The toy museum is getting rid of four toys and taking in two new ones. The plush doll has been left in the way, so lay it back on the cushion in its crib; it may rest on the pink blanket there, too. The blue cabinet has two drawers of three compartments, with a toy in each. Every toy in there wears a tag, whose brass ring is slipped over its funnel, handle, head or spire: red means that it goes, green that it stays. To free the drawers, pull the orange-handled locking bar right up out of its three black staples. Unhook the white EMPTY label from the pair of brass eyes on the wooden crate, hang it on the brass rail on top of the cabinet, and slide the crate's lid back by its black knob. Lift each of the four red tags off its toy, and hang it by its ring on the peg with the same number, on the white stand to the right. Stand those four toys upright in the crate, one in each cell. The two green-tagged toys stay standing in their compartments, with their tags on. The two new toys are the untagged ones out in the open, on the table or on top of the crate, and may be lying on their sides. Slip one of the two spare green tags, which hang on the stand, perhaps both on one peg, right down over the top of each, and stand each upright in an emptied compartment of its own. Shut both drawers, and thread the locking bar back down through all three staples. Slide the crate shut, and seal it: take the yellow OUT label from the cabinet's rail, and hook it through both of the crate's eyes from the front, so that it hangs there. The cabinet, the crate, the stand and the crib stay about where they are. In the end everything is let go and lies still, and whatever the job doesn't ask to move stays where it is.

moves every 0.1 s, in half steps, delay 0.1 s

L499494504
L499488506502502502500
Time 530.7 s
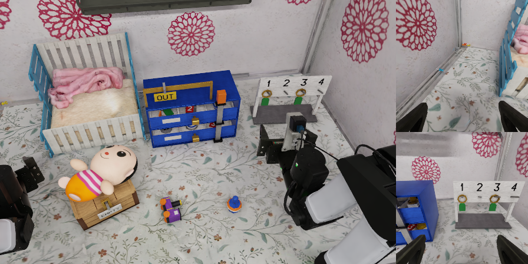C549 R552649388494500600600500506092 L378659361441527577580503560092

L512482502491516503500
L525476498483530503500
L534462492475540504500
L540462491471546503500
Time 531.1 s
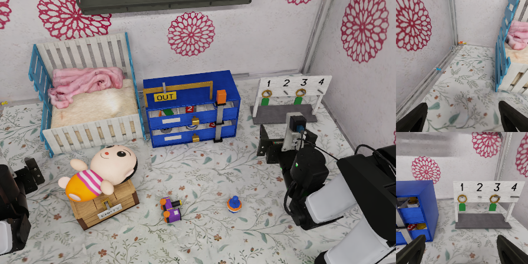C549 R552649388494500600600500506092 L380658360447530579584506554092

L546468490465550504500
L551476489461552503500
L554484483459552503500
L552488481459552503500
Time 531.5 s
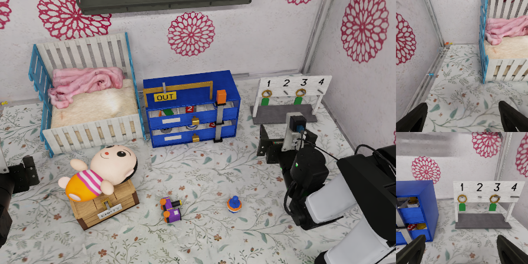C549 R552649388494500600600500506092 L385650359464539585593513533092

L553490479461550503500
L551488477463550502500
L551492477463550502500
L549492474463550502500
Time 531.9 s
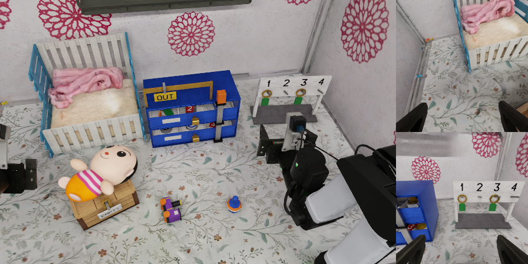C549 R552649388494500600600500506092 L392647357483554583598518508092

L549492474463550502500
L549494474464550500500
L554496473464552500500
L560494472465554500500
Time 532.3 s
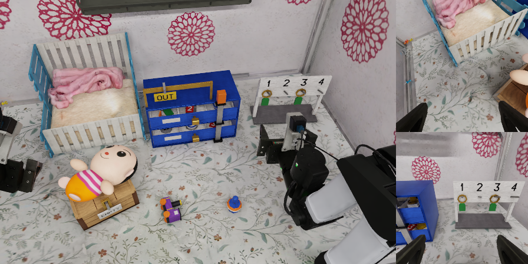C549 R552649388494500600600500506092 L399644355503568573596518480092

L560494470465554500500
L559492468466552498500
L557494467466552498500
L555494465468552498500
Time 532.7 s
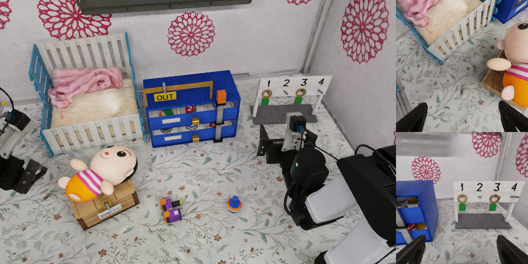C549 R552649388494500600600500506092 L404642353515577562590515459092

L555496463468552498500
L555496463466550498500
L549498462465550500500
L543500461463548502500
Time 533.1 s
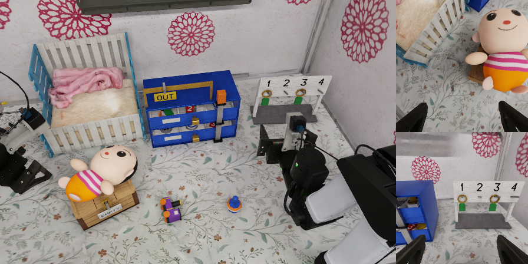C549 R552649388494500600600500506092 L411641351528586542575508435092

L542502457463548502500
L543502455463548502500
L544502459464548500500
L543500463465546500500
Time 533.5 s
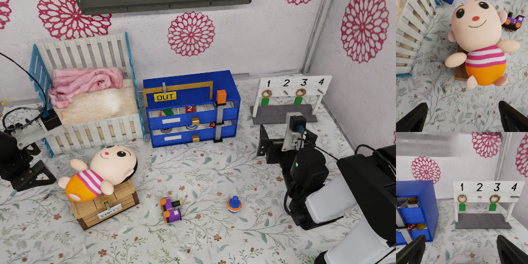C549 R552649388494500600600500506092 L417641349534591523558499419092

L532498467474532499500
L522506469482518499500
L513510472490506498500
L512516480492502499500
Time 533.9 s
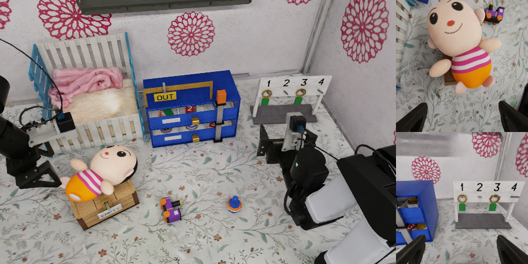C549 R552649388494500600600500506092 L421642347536593511548492412092

L509516481
L508508487
L508506489
L510508490
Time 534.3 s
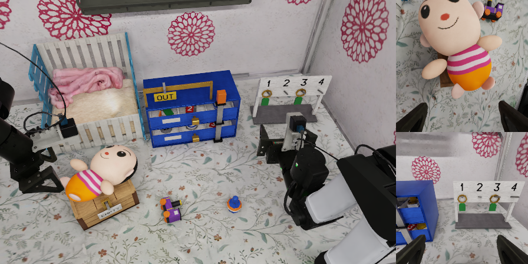C549 R552649388494500600600500506092 L422646346536593509547490412092

L508504487
L508498489
L504492489
L504492489
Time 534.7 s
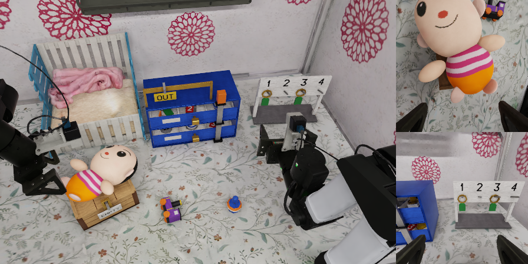C549 R552649388494500600600500506092 L422648346536593509547490412092

L504492487
L505492485
L504492487
L504496489
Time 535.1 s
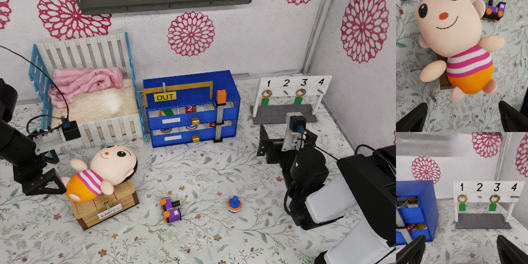C549 R552649388494500600600500506092 L422647346536593510547491412092

L504500491
L501500494
L501500496
hold
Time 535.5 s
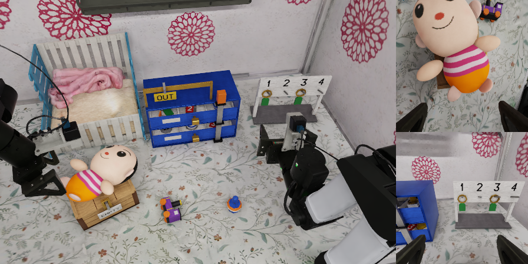C549 R552649388494500600600500506092 L423647345536593509547490412092

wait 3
L500494500502500500500
L500488500506500501500
L514496500514492511500
L528504501523484520500
L536520504523484520500
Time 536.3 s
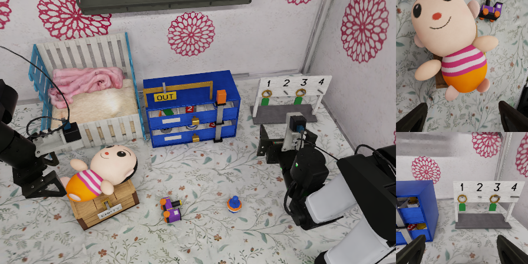C549 R552649388494500600600500506092 L426647342533594511548493413092

L529528517523482518500
L512542533516484513500
L504548537511486508500
L499542538508490503500
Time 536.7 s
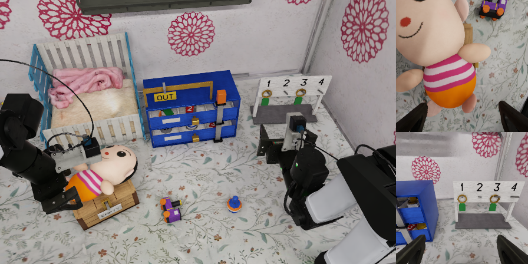C549 R552649388494500600600500506092 L431652340526595516552500415092

L498530534506494503500
L501530531506496503500
L502530525
L502530521
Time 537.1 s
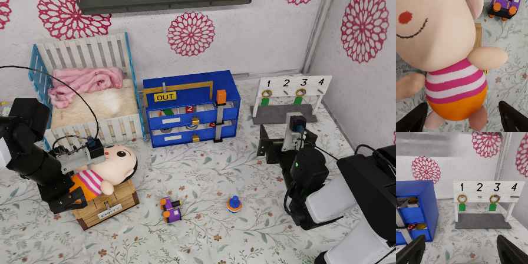C549 R552649388494500600600500506092 L431656343524595518554502416092

L500526520
L503526519
L503528517500500500500
L503530515
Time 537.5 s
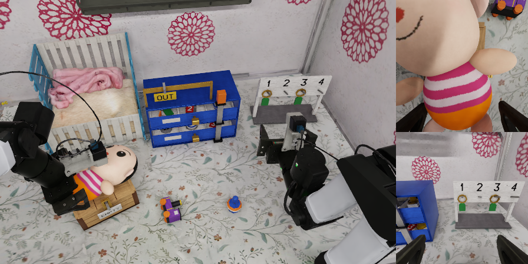C549 R552649388494500600600500506092 L431658343524595520555504416092

L504526513
L502520511
L502514511
L502512513
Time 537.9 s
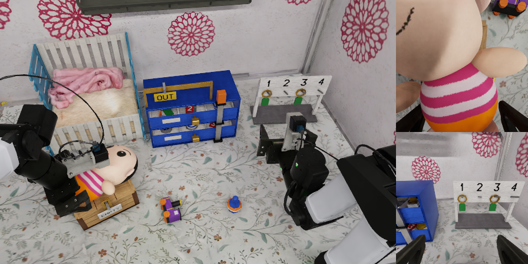C549 R552649388494500600600500506092 L431660344524595519555503416092

L502512513
L502512513
L500510510
L499506506
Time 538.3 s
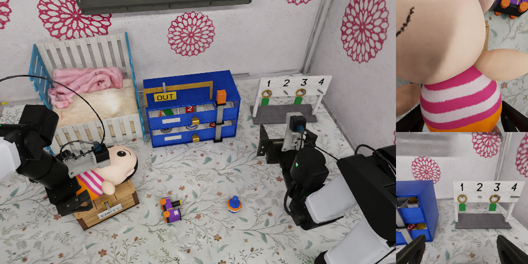C549 R552649388494500600600500506092 L432661344524595519555503416092

L499502504
hold
hold
hold
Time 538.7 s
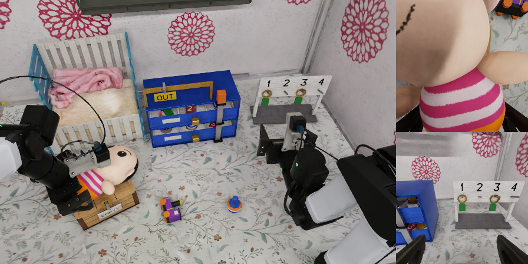C549 R552649388494500600600500506092 L432662345524595519555503416092

hold
hold
L500500500500500500460
L500500500500500500460
L500500498498500500473
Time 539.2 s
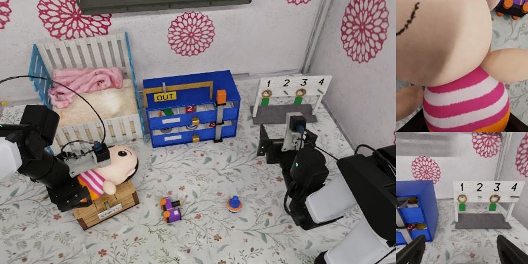C549 R552649388494500600600500506092 L432662345524595520555504416073

L500500498498500500478
L500500498498500500478
L500498498500500500478
L500448498502500500490
L498398500506500499490
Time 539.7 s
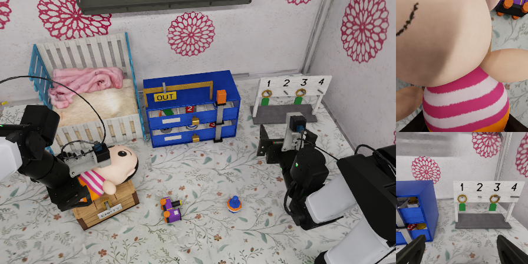C549 R552649388494500600600500506092 L432662345524595519555503416071

L490394533513490498490
L484414558517480497490
L478450567513472496490
L476476577511466494490
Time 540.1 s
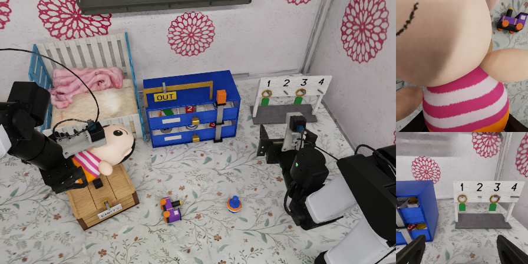C549 R552649388494500600600500506092 L431649351524594526558508419071

L476480589515462495490
L477476593521464494490
L477468606527462495490
L476464612529462495490
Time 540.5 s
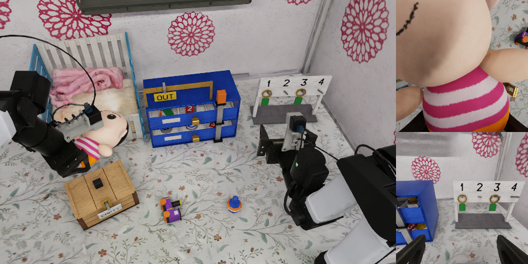C549 R552649388494500600600500506092 L428649363521592532572507431071

L476464610529462495490
L478464612531464495490
L482462615531462495490
L484462611531466495490
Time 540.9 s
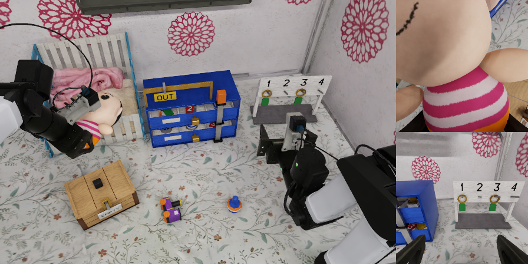C549 R552649388494500600600500506092 L426648376517589542583510445071

L486460613531464495490
L484458615531462495490
L485458609531464497490
L482456613533464498490
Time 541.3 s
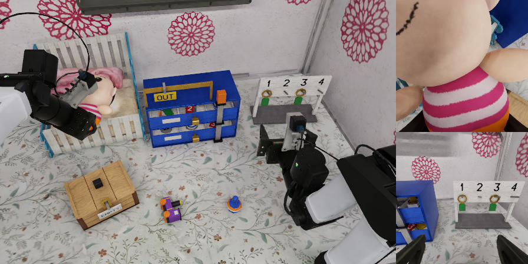C549 R552649388494500600600500506092 L424648390510585551591512461071

L480456612533462496490
L479454608533464496490
L478454610533462496490
L480452610533462496490
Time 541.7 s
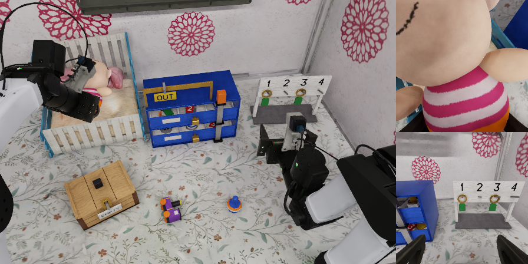C549 R552649388494500600600500506092 L422647402504581558596513475071

L480450610535462496490
L484472593531468497490
L485494574527474499490
L487514551520482500490
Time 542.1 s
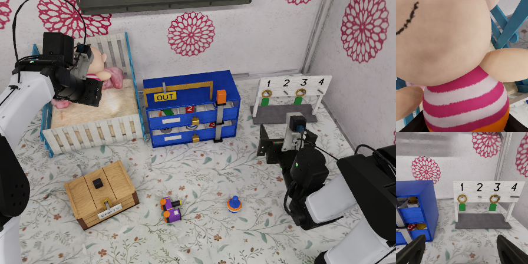C549 R552649388494500600600500506092 L420648415496576565599512492071

L490522535518488501490
L492510525516492503490
L494508521516494503490
L495498528518496503490
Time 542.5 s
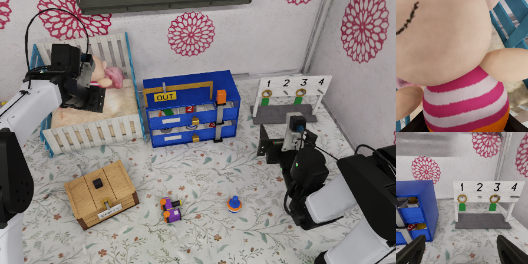C549 R552649388494500600600500506092 L420656416494577564599512496071

L495504526516496503490
L495502526514496502490
L495496526514496502490
L496500524514496502490
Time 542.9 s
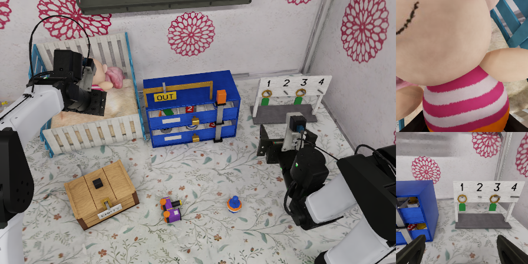C549 R552649388494500600600500506092 L419659417494576565599512496071

L495504519511496504490
L495508515509496504490
L496510513508498503490
L496514511506498503490
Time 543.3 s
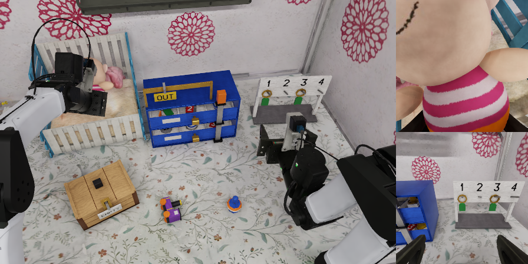C549 R552649388494500600600500506092 L419660418493574567599512497071

L496514509506498503490
L494512509
L495510507
L495508505
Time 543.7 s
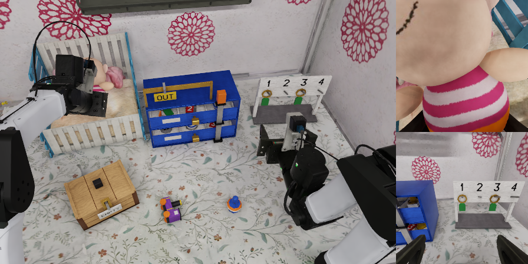C549 R552649388494500600600500506092 L419661418493573568599512497071

L495508505
L495508505
L495506505
L495506503
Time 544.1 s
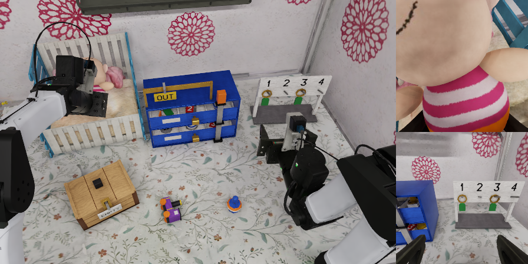C549 R552649388494500600600500506092 L419661419493573568599512497071

L497506504
L498504502
L498504500
hold
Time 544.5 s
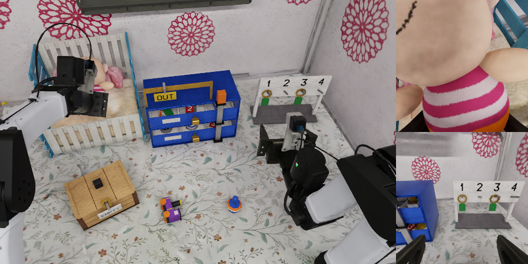C549 R552649388494500600600500506092 L419661419492572569599513498071

hold
hold
R476508484496498499487 L500502498498500500521
R453516465492496499487 L500502498498500500521
R436524450490494500493 L500500498498500500518
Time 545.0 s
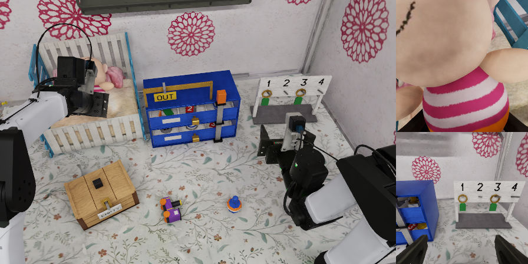C549 R550650387493501600600499507083 L419662419492573568599513498082

R457520458490500500500 L502490502
R462518461492504501500 L502456486
R458514462492504501500 L503432470506500499500
R443516453492500501500 L504408456506500499500
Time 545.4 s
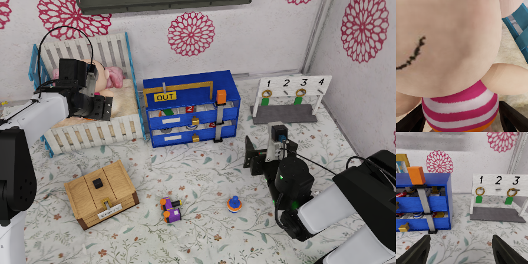C549 R539652380487505599599499513080 L419665418491575566599513498091

R466512465492502499500 L503404462510500500500
R467514470492504499500 L505412470510500500500
R459514468492502499500 L507440471508500499500
R438514463492498499500 L508462467
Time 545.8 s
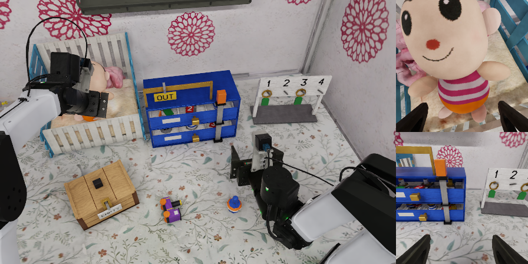C549 R528655373482509598598498518080 L419655413491573568599513498091

R450508475494500501500 L507468471
R452512475494502499500 L503460482
R451518469492502499500 L501454492508498499500
R436522458491498496500 L501454496508498499500
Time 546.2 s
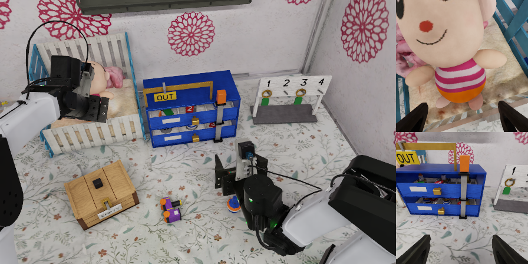C549 R518655368478511597597499522080 L420657409492575566599514497091

R455516470492502497500 L503456496508498499500
R457516470492504497500 L502454498509498497500
R453520467491502496500 L502454498509500497500
R438522459491498496500 L502456500509500497500
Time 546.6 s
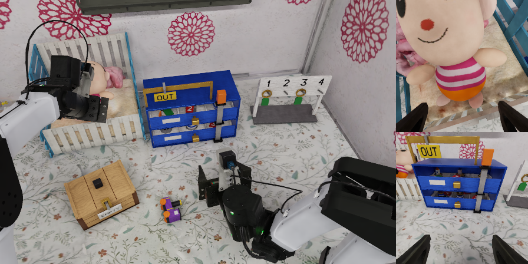C549 R507658361473515595596499527080 L420655408491575566599514498091

R455518470492500497500 L502466502508500499500
R457520468493502495500 L501480504
R453522465493502495500 L501494504
R437522456493498495500 L501498504
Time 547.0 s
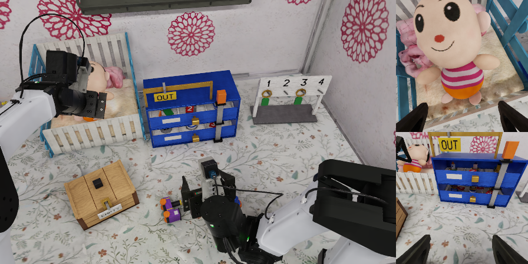C549 R497659355469518593595499531080 L420651408491573568599514498091

R453518467493500495500 L501500504
R457518470493500495500 L501500504
R453520467493500495500
R439524457493496493500
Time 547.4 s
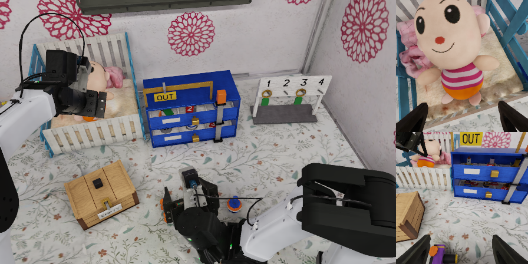C549 R486661349465521591594500535080 L420651409491573568599513498091

R453522465495498493500 L500504502
R455520466495498493500 L500504502
R451520465493500493500
R437522456493496493500 L500504502
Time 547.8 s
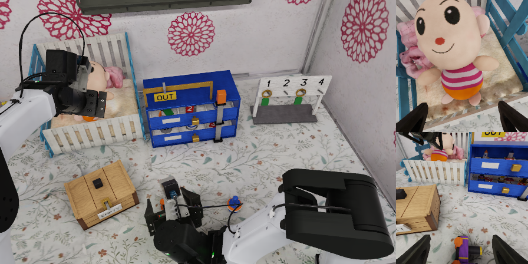C549 R478663343462525589592500540080 L420651409491573568599513498091

R453518465495498493500 L500504502
R459524466495498491500 L500504502
R455526466494496491500 L500504500
R439526457493492493500 L500504500
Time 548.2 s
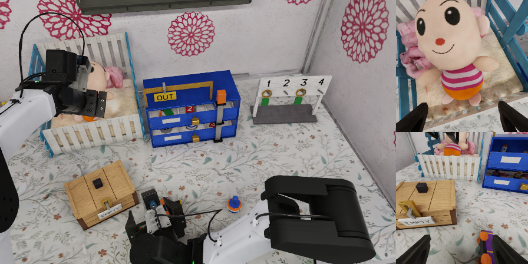C549 R468665337458528586590501544080 L420650409491572568599513498091

R450522461493494493500 L500506500
R448524460493492493500 L500504500
R446524460493494493500 L500506498
R444524460493492493500 L500506498
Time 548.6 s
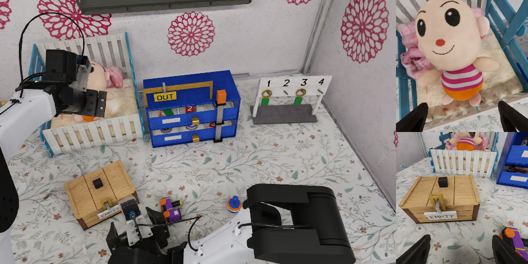C549 R456667330454531583588502548080 L420650409491572569599513498091

R452524461493492493500 L500506498
R469520470495494493500 L500506498
R479518492497498493500 L500506498
R486516508499500494500 L500506498
